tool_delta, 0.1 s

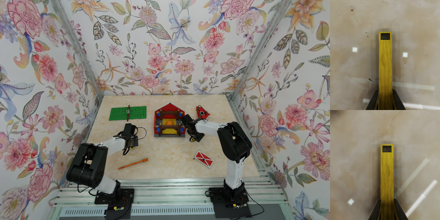R 235 855 494, 35 88 32, 67 1 -75, 15. L -217 857 445, -5 88 47, 99 -1 12, 15. Camera 872, 1 76 65, 100 -1 0

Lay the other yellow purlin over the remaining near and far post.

R508494478503500500485 L512500485499502499485
